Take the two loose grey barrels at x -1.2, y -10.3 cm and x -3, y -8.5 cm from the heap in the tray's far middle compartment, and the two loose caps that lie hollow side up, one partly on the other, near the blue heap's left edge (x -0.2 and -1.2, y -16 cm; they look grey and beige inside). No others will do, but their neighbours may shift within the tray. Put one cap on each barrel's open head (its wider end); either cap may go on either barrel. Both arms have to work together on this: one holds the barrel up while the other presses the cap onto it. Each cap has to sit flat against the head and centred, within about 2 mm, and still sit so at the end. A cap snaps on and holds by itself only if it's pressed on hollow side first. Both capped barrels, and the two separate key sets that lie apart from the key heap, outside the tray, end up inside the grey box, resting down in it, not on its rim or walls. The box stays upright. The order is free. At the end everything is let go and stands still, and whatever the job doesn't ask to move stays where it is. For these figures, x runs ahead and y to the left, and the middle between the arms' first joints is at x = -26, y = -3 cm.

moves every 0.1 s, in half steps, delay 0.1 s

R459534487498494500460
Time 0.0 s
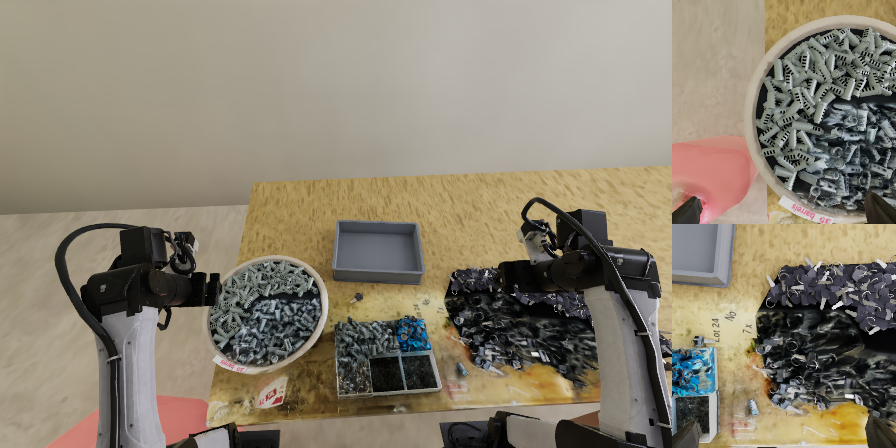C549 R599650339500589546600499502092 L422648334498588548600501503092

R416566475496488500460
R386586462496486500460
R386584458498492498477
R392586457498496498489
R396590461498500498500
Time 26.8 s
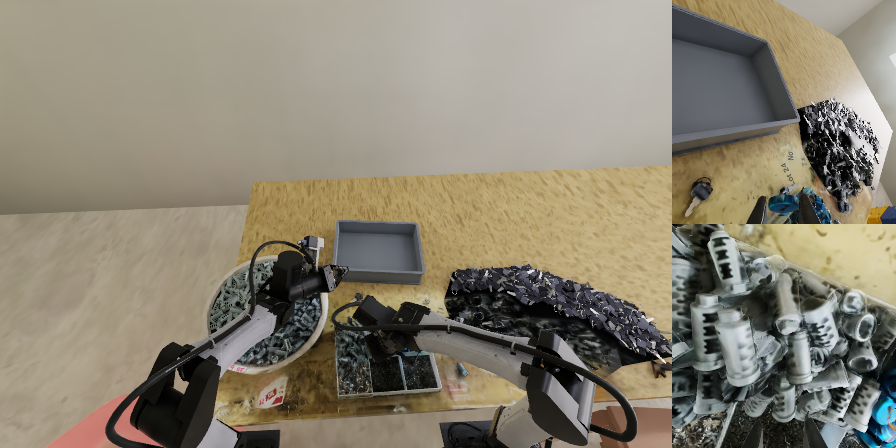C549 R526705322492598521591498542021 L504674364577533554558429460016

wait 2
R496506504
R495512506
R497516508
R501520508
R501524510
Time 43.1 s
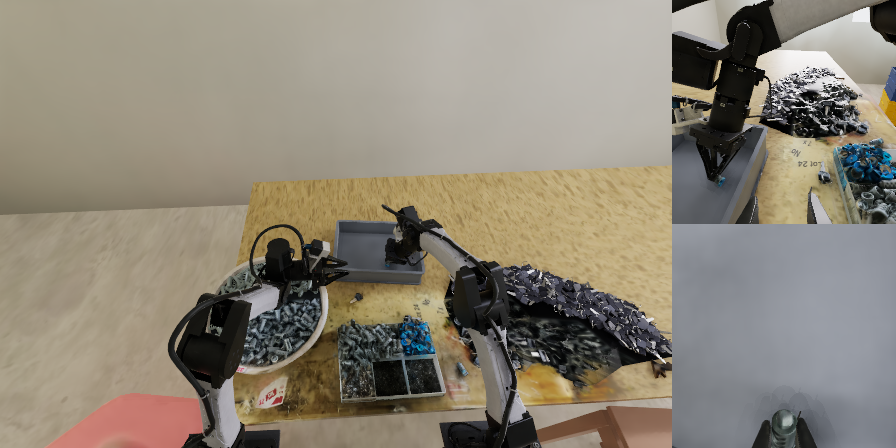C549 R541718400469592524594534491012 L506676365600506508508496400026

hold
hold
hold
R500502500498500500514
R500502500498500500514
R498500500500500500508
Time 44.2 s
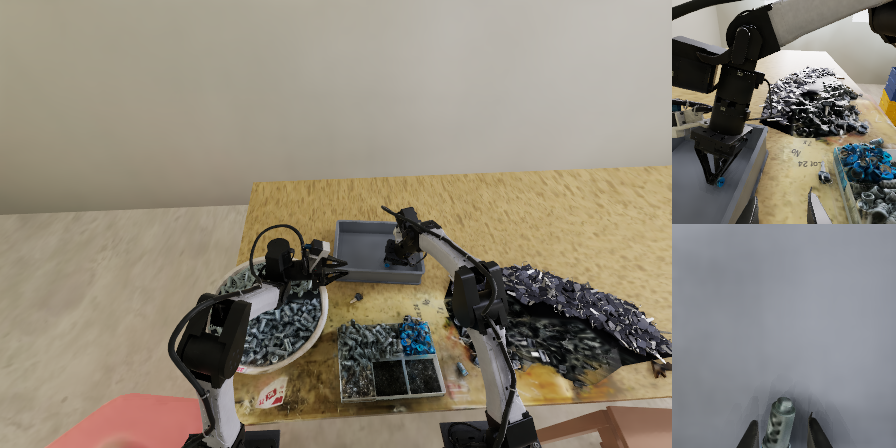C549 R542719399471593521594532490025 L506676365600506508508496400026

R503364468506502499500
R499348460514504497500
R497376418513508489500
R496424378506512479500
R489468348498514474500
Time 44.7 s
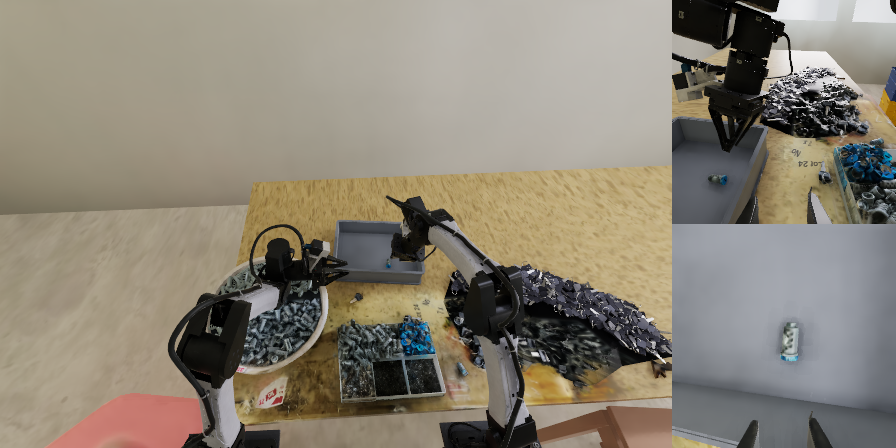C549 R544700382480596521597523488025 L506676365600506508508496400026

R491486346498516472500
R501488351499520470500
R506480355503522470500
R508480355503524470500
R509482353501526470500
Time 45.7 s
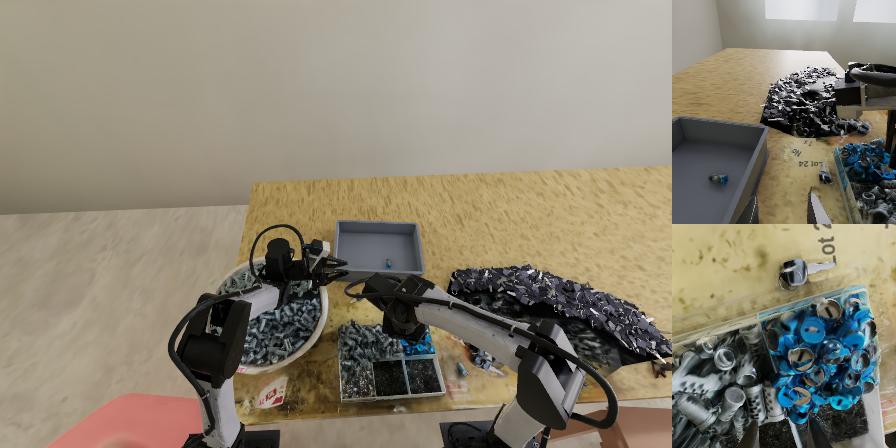C549 R542701328518597515596486476025 L506676365600506508508496400026

R517516490506512497500
R510500495506508499500
R508496497506506499500
R508496495506504499500
R506496496506504499500
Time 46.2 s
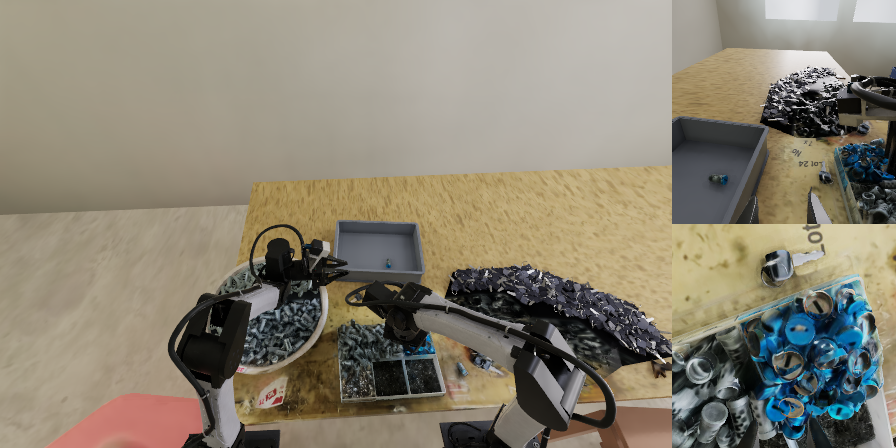C549 R544704327521597514595484472025 L506676365600506508508496400026

R504496496
R500494498
hold
hold
hold
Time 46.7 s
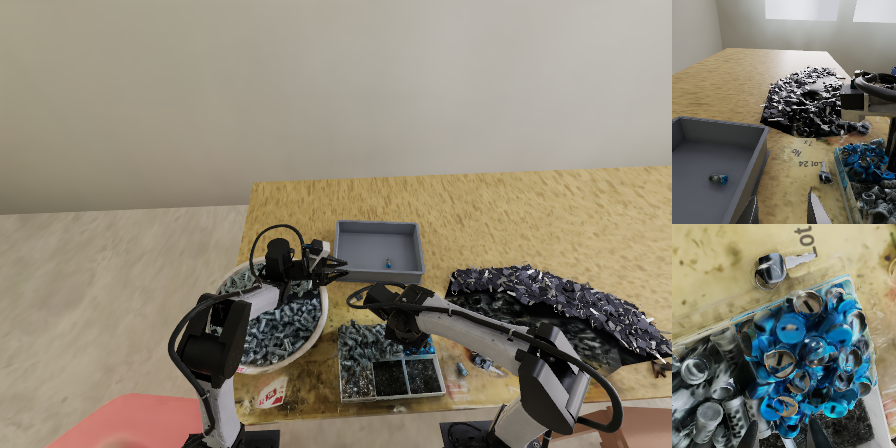C549 R544703327521596516594485470025 L506676365600506508508496400026

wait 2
R502508502
R504516504
R506518503
R506518503
R508516503
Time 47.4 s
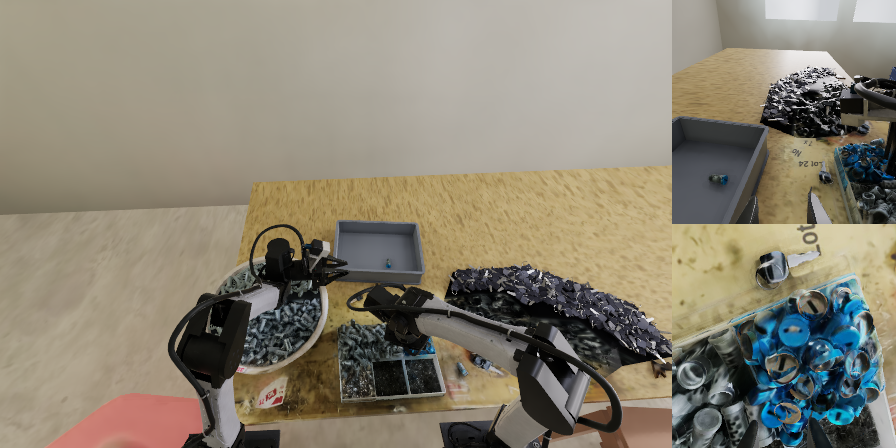C549 R544705327520596517594486470025 L506676365600506508508496400026

R508518503
R508520503
R506514503
R506510501
R506506503
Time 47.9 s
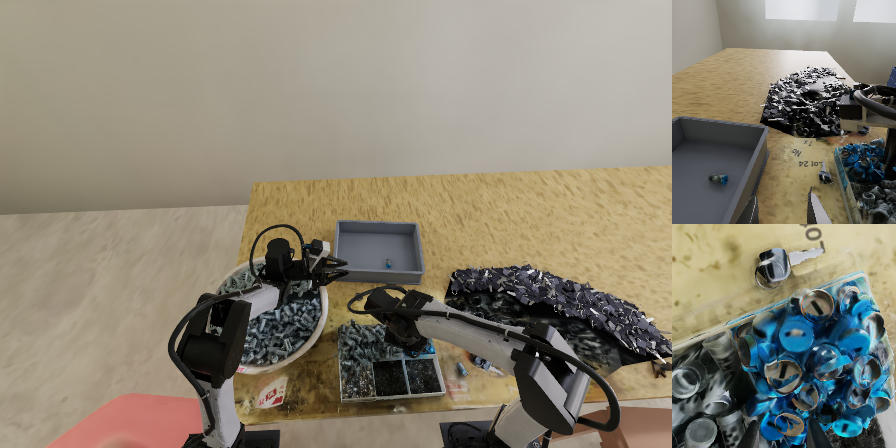C549 R545707327520596518594486470025 L506676365600506508508496400026

R506506503
R506506503
R506506503
R504506504
R504506502
R502506500
R502506500
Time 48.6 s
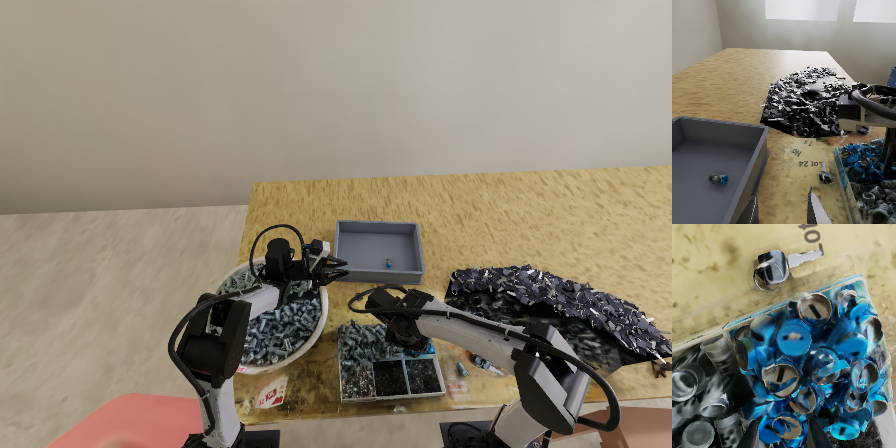C549 R545707327520596517595486471026 L506676365600506508508496400026

R502506500
R500506500
hold
hold
hold
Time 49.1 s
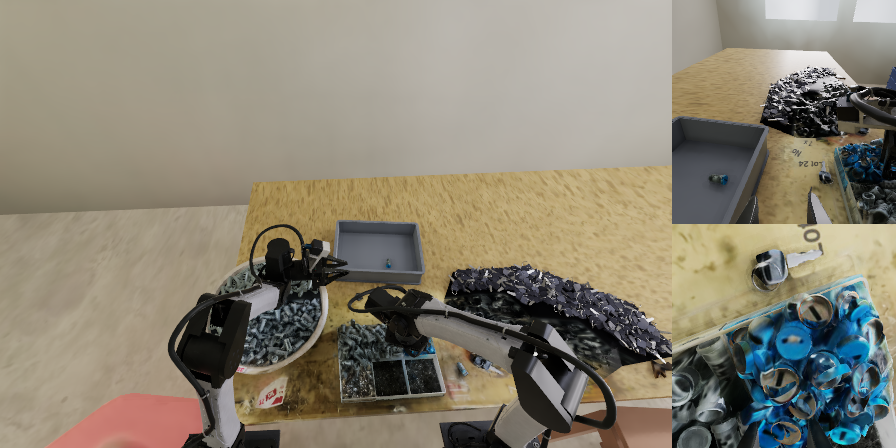C549 R545708327520596517595485471026 L506676365600506508508496400026

hold
R500500500500500500495
R500500500500500500495
R500500500500500500494
R500500500500500500494
R498500500500500502494
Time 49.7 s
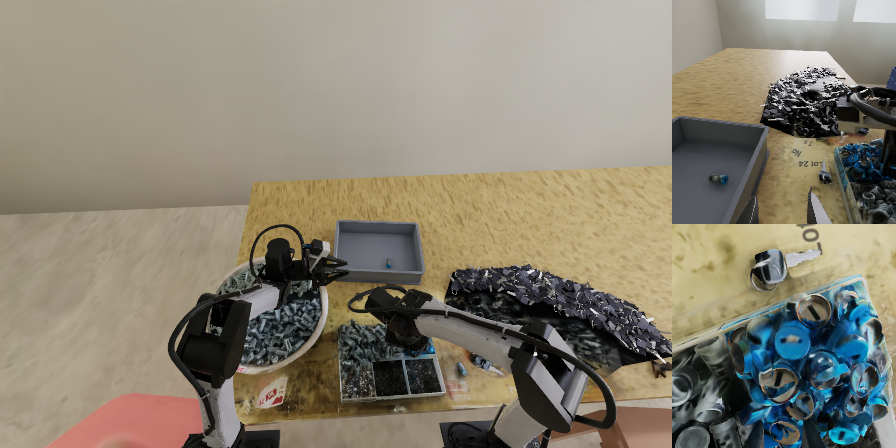C549 R546708327521596517594484471018 L506676365600506508508496400026

R498500500500500502494
R498500500500500502495
R498500500500500502495
R498500500500500502507
hold
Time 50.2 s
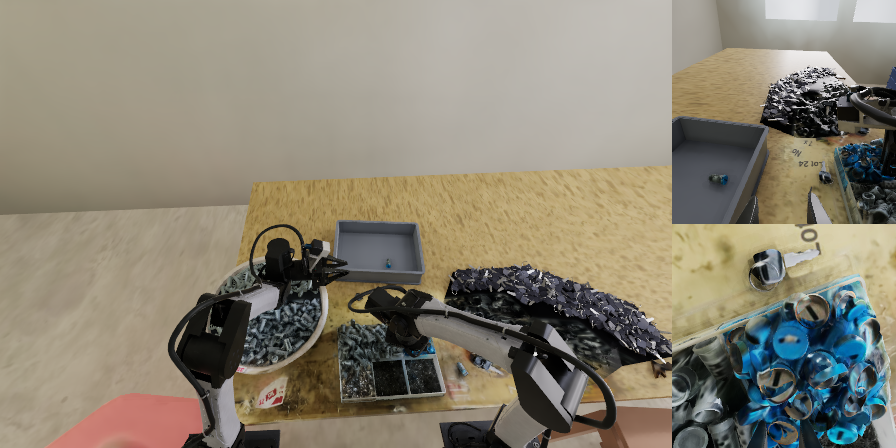C549 R546708327521596516594484471017 L506676365600506508508496400026

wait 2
R494478501 L502502500
R492458499 L502504500
R483442512497502514500 L504506502502500500500
R470434525497504530500 L506508501
R463436541492506551500 L508510501
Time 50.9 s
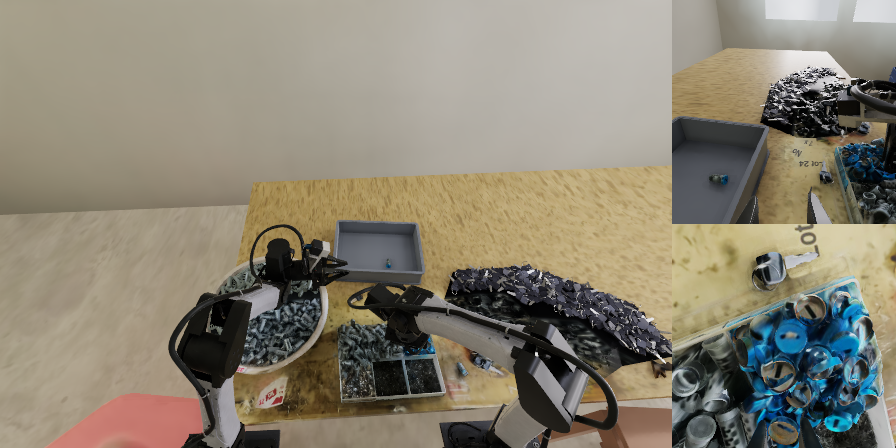C549 R544703330515598514594490468017 L506677366600506508508496400026

R460440548488506567500 L508508499502502500500
R452438554489502579500 L510508499
R444434553491496585500 L512508499504502500500
R440430547497488587500 L514506499
R436426546504484588500 L514504499
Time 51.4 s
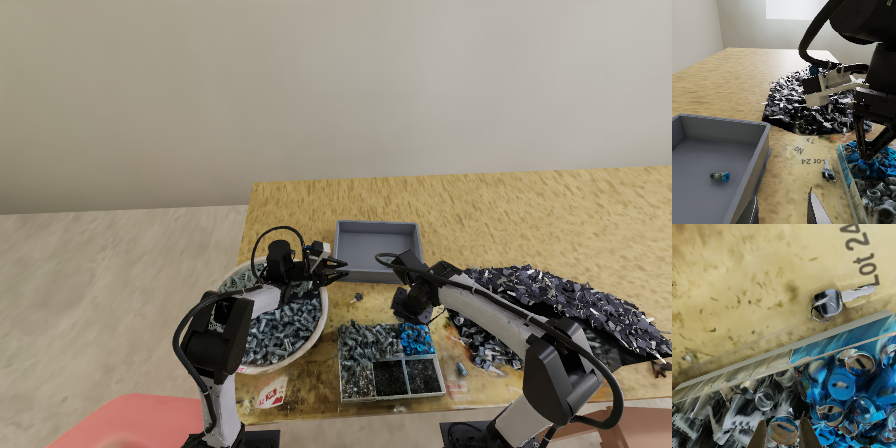C549 R540699343476596510588526461017 L506678366599505508509497400026

R437424544508478588500 L516504501504502502500
R443430535509474586500 L518504500
R446438529511470581500 L524504498506502501500
R446446527511468577500 L530506495506502501500
R448452527512464573500 L540506497506502499500
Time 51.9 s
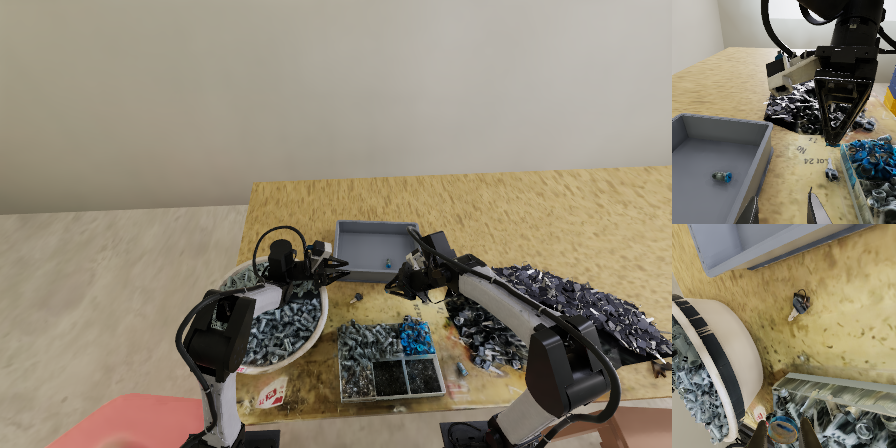C549 R531687359430568520564573476017 L507679367599506509509497400026

R452456526514462571500 L546506498
R454454524518460567500 L564504501
R458454524522460564500 L580502501
R470466501508468543500 L562498501
R484484479490478525500 L536500501
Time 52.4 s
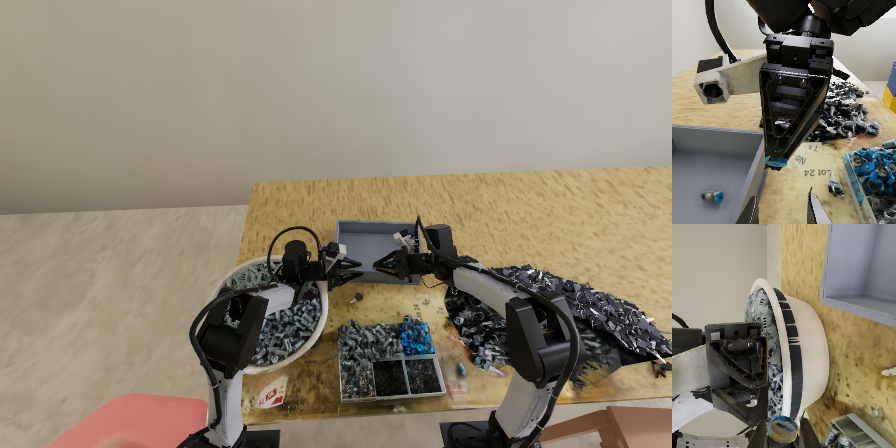C549 R524681371406531515532595505017 L519680367600505506506500400026

R490488477487484513500 L512500503
R494488482491490509500 L508500503
R495492486493492507500 L508500499
R497494490492494505500 L508502499
R497496492494496503500 L504502500
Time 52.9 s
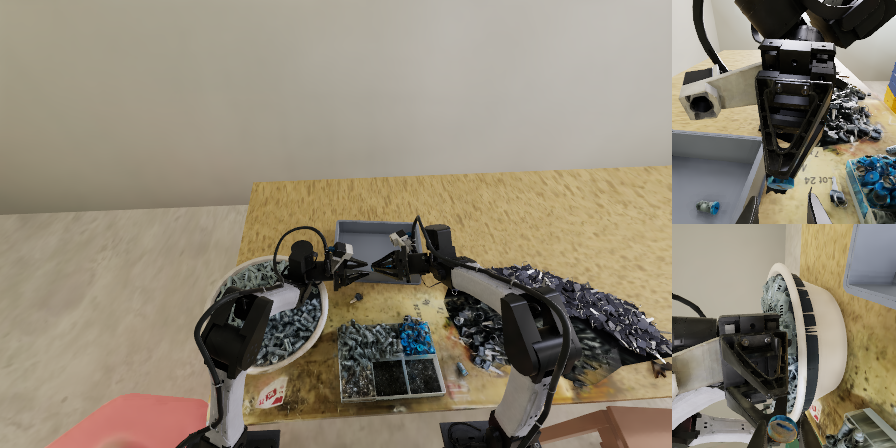C549 R523679368404527509527596503017 L520680367600506507507500400026

R498498496
R498496500
R498496502
R498496502
R498496502
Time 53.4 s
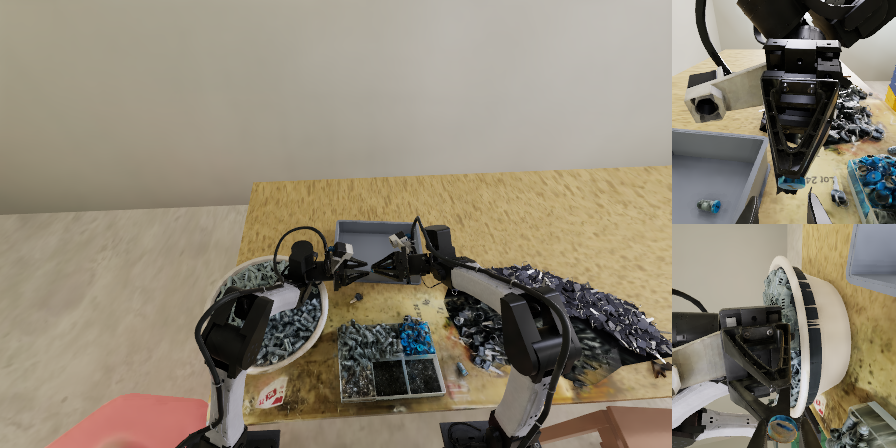C549 R523680367404527507527596501017 L520680367600506508508500400026

R498494504
R498494504
R498494504
R500498502
hold
hold
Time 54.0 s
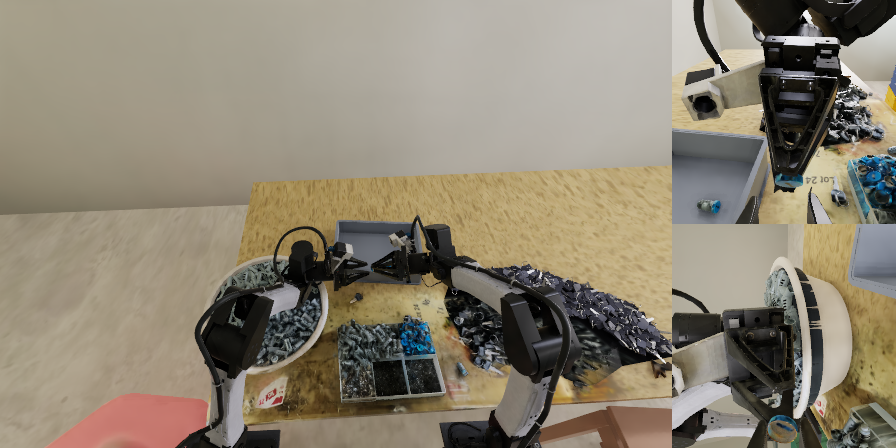C549 R523679368404526508527596502017 L520680367600506507507500400026

L506500496
L512500495
L516498495
L518496496
L516496499
L510498501
L504502502
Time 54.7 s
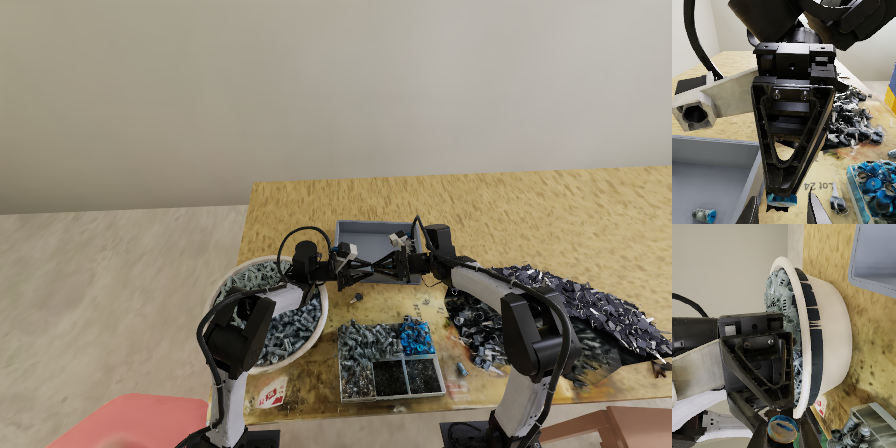C549 R523679368404526508527596501017 L523679366600505507507501400026

hold
L500504500
L500504500
L500504500
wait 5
L500500500500500500495
L500500500500500500495
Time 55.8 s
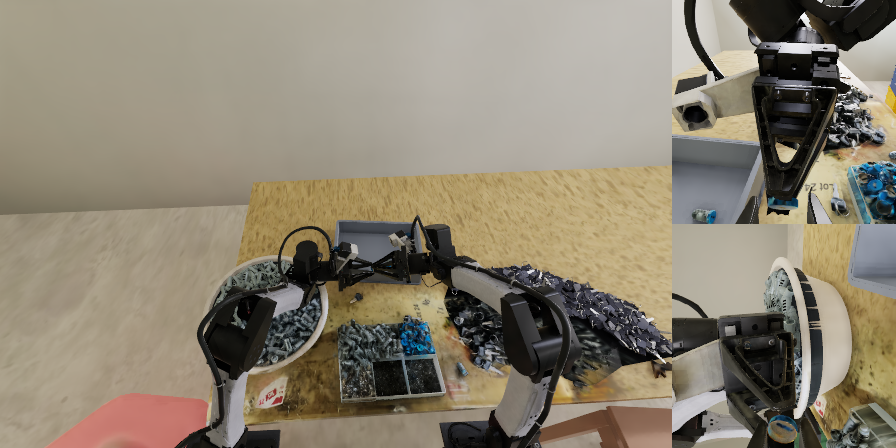C549 R523679368404526508527596502017 L523679367600506507507500400023

L500500500500500500493
L500500500500500500493
L500500500500500500493
L500500500500500500493
L500500500500500500495
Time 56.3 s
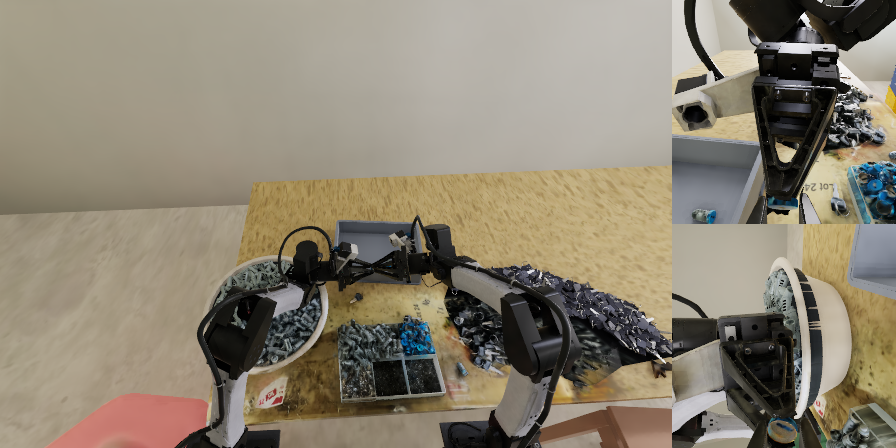C549 R523679368404526508527596502017 L523679367600506507507500400016

L500500500500500500495
L500500500500500500506
hold
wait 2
R500500500500500500514
R500500500500500500509
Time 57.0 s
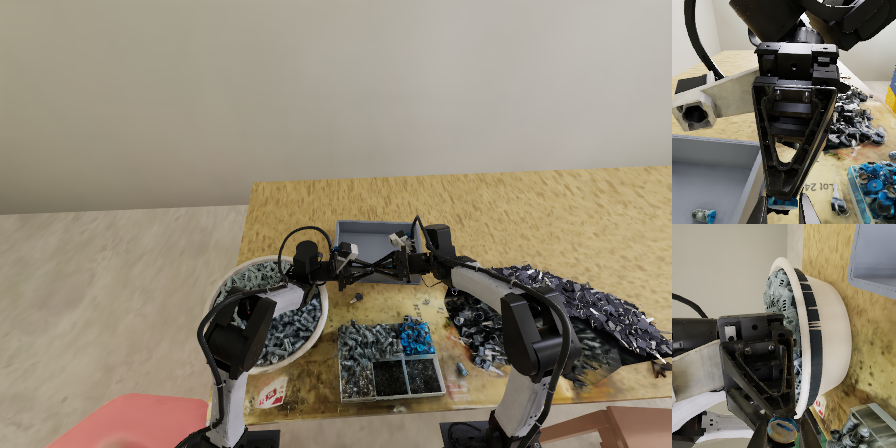C549 R523679368404527508527596502022 L523679367600506507507500400016

hold
hold
hold
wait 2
R518492498 L472510498
R538486497 L444522497
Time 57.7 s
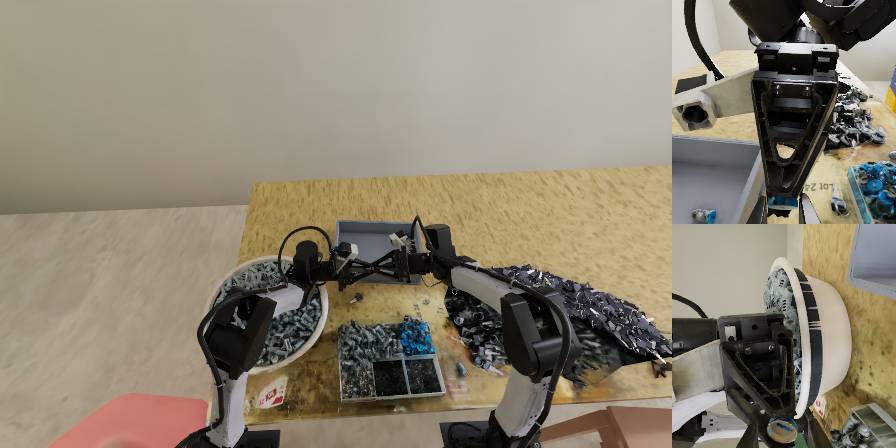C549 R523680367404527507527596500026 L523679366600506507507500400016

R538492477480508482495 L439520495468494505500
R528496455465516465495 L437514495437486509500
R511494443465522447500 L453488490414482509500
R501494442468524434500 L467450489414476505500
R497510438471528422500 L470434497414470503500
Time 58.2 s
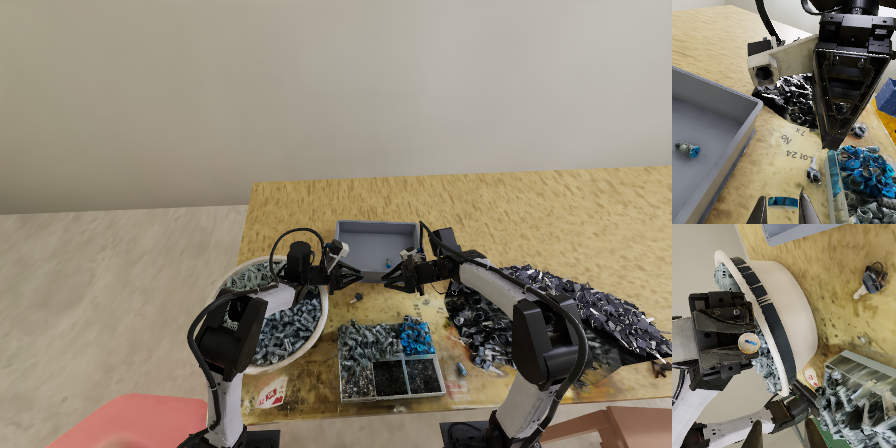C549 R529685356416554501550579465022 L515686366598519510517457411016

R503526442473534414500 L472434506412466506500
R511534443482540409500 L473432514414462507500
R517532446492542406500 L473428518418458507500
R522530448506542403500 L475424518420456507500
R524526452518542404500 L475426518420454509500
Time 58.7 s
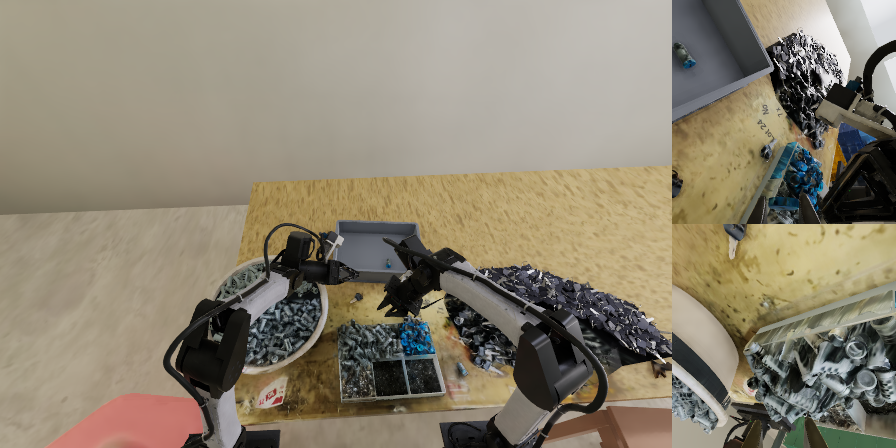C549 R528693337461592494579530447022 L512682365591539512541416464016

R526528456534540407500 L475428516423452511500
R527532462544538408500 L477428516423450511500
R531548487540532432500 L479434516425448512500
R531562513534526457500 L481446516423448515500
R534546521524522476500 L481466518421446519500
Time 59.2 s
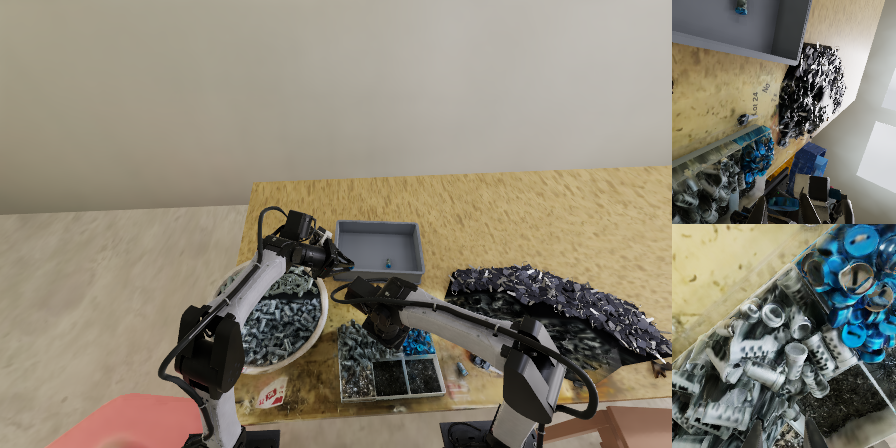C549 R528701326509599512580500441022 L507671365581558510553420529016

R529528514515516483500 L482480520419444521500
R517512509509510491500 L482480520424442525500
R512510505507506493500 L484474519426440526500
R510510503505506494500 L492482519453458516500
R510510501503506494500 L500492520482474506500
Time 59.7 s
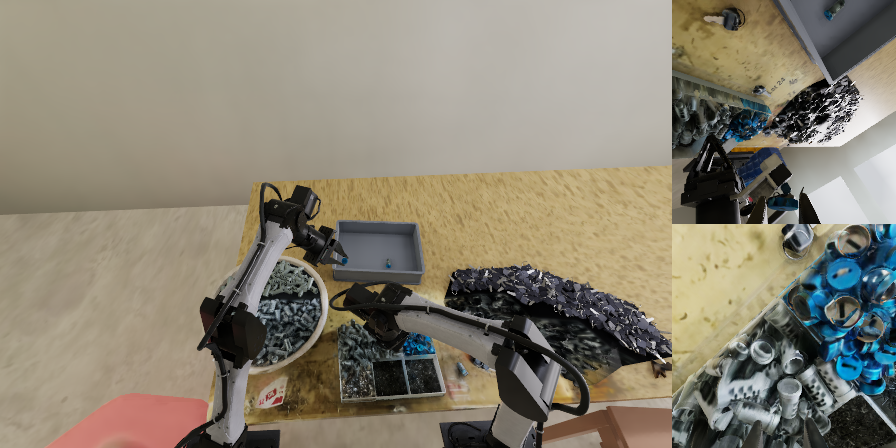C549 R531703328515598516577499437021 L503666367567574500545460580016

R508508501504504496500 L499500508494488503500
R506508499 L500496500496494500500
R502504498 L500496500
L502496500
hold
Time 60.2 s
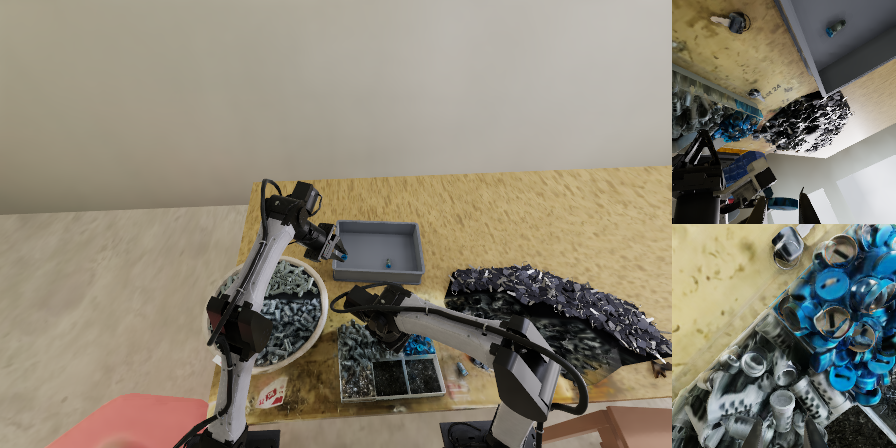C549 R532704328518597518576498435021 L503667368566575501541463583016

hold
hold
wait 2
R500508504
R503514506
R506520505
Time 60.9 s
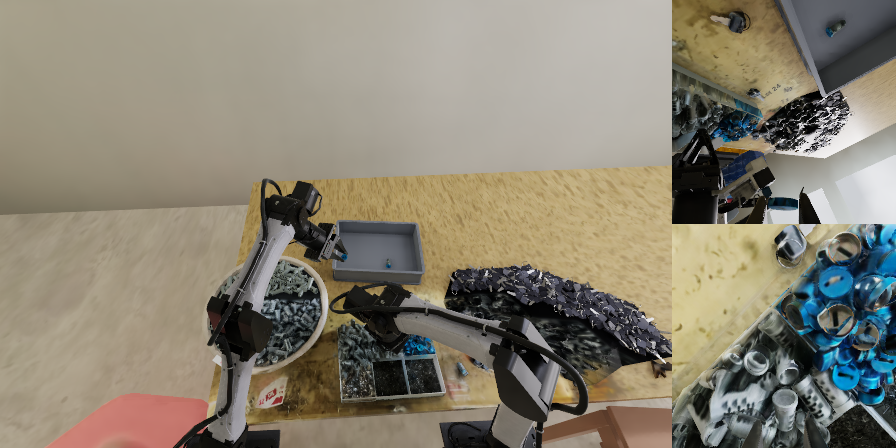C549 R532705328517597518576499435021 L503667368566575501541463583016

R508520503
R508518505
R508516505
R508518505
R506514503
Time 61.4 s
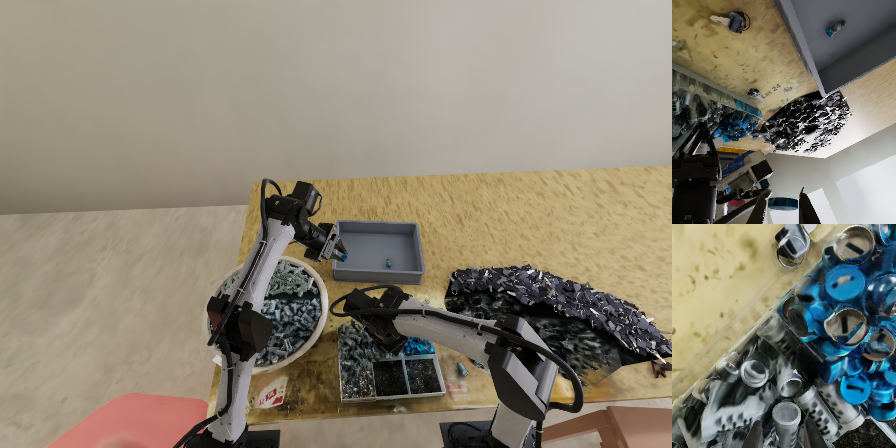C549 R532708329517597519576499435021 L503667368566575501541463583016

R504512502
R504508500494498501500
R504508500494498501500
R502508500494498501500
R502508498494498501500
R502506498
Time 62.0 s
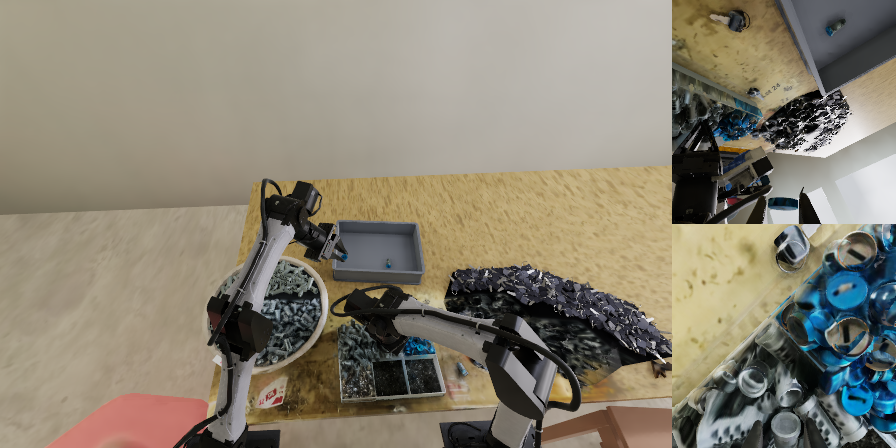C549 R533709329518597519576498435021 L503666368566575501541463583016

R500502496
hold
hold
hold
R498500498498500502495
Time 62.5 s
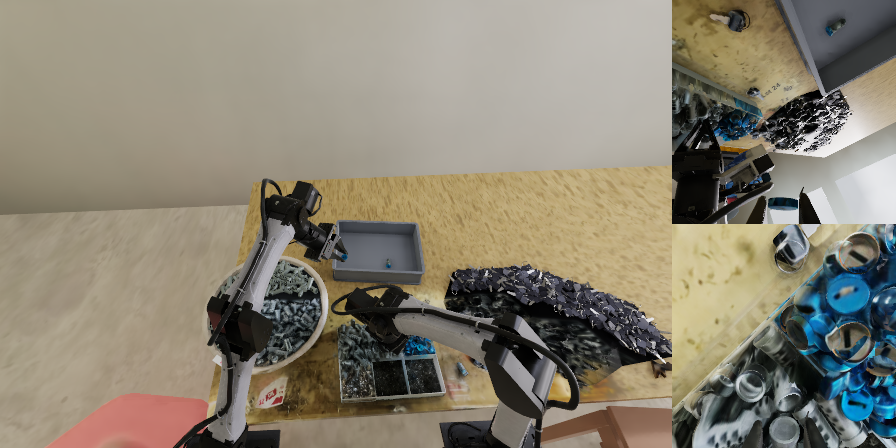C549 R533710329518597518576498436020 L503666368566575501541463583016

R498500498498500502495
R500500498500500500492
R500500498500500500493
R500500500502500500494
R500498502502500500495
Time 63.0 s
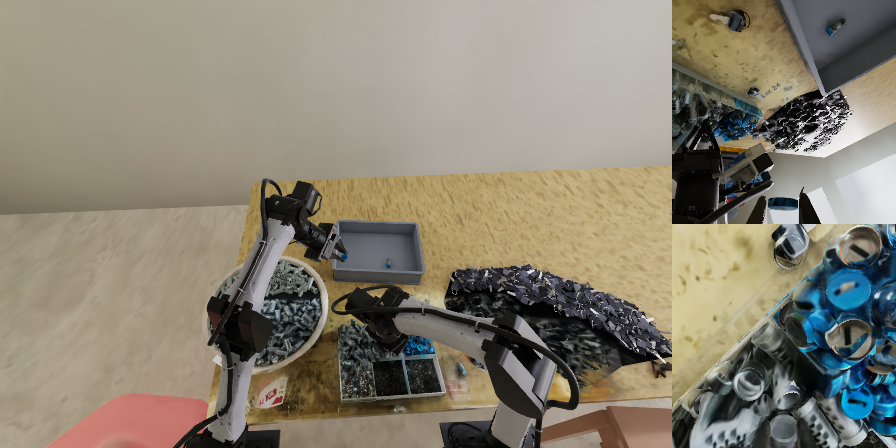C549 R533710329517597517576498436013 L503666368566575501541463583016

R502500502502500500495
R502500502502502500495
R502500502502500500506
hold
hold
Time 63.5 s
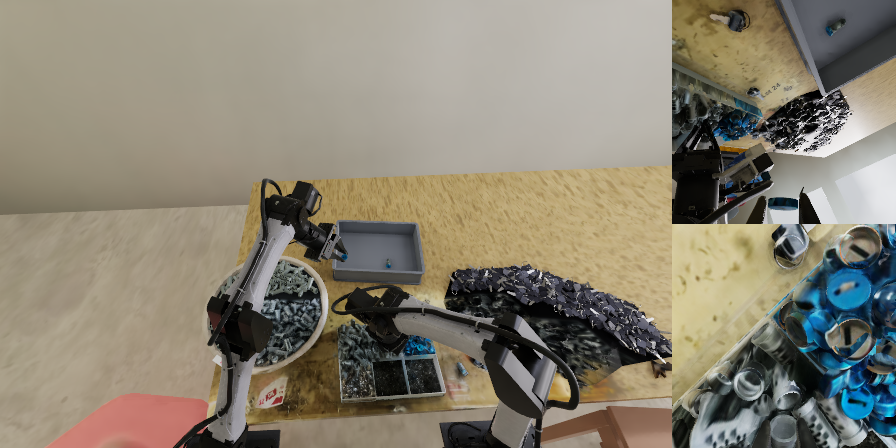C549 R533710329517597517576498436013 L503666368566575501541463583016

hold
R498478498
R496456496
R495452539497520508500
R497450577491538517500
R495452627492558529500
R501456671501574532500
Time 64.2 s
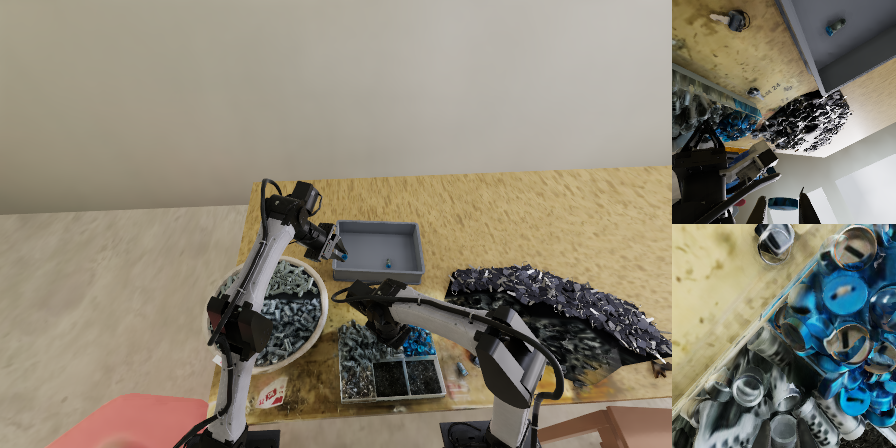C549 R533706336514599506567495426012 L503666368566575501541463583016

R502500636494564527500
R500538590488550521500
R492568545491530515500
R486582521497516510500
R490570505498508504500
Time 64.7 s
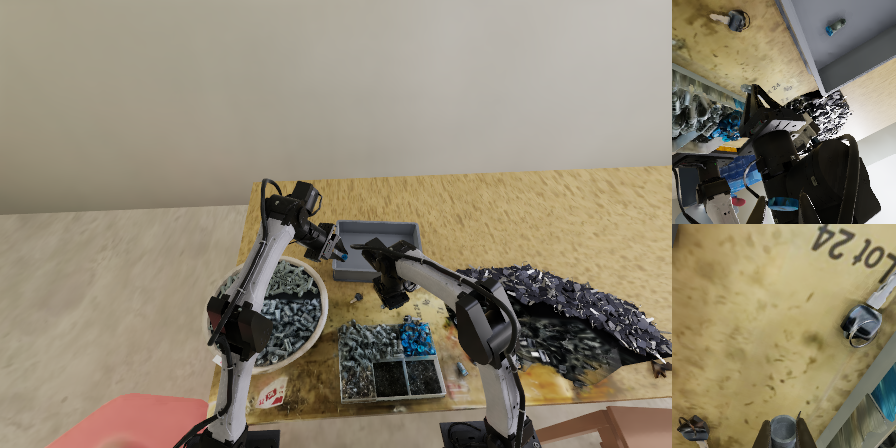C549 R534715357502600502541501409012 L503666368566575501541463583016

R501560492494506499500
R502532496
R500512500
R498502502500504500514
R498502502500504500511
